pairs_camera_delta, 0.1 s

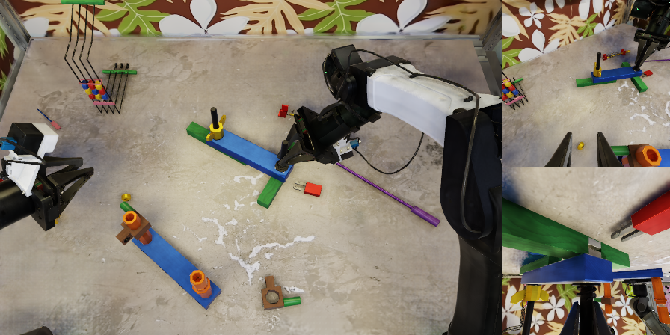R 62 -17 744, -69 49 53, 24 85 -47, 12. L -260 3 607, 61 -40 68, 75 58 -33, 24. Camera 720, -1 -48 -88

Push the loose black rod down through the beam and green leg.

R: position x=+0 y=+2 z=+3 rotation rx=+1.0 ry=+0.1 rz=-0.5 grip=-12 | L: position x=+0 y=+0 z=+0 rotation rx=+0.0 ry=+0.1 rz=+0.0 grip=+1
